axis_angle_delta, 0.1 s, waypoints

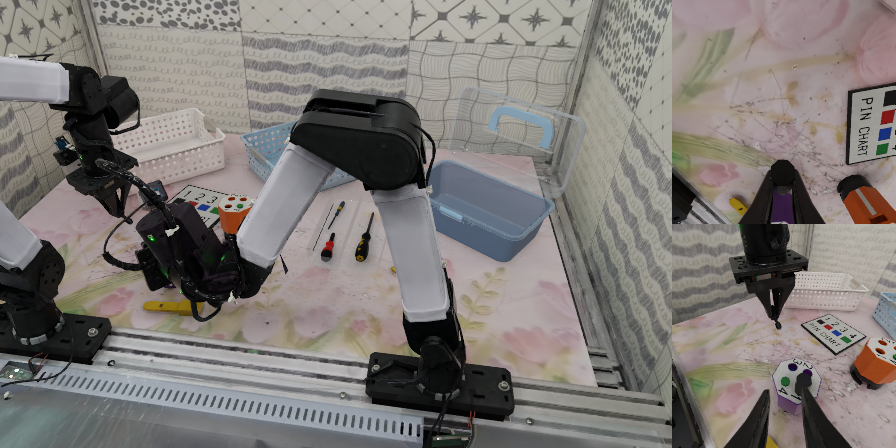R 113 139 126, 69 66 -29, 70 -71 3, 28. L 226 282 106, 12 5 -99, 92 -39 9, 16. Camera -486 -237 638, 80 13 -59, 16 -99 0

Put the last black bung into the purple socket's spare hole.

right position: -5.7 -2.0 0.2; rotation: 0.11 -0.05 0.99 6.3; gripper: 2.9
left position: 2.4 -4.7 2.0; rotation: 0.73 -0.43 -0.54 15.2; gripper: 0.0
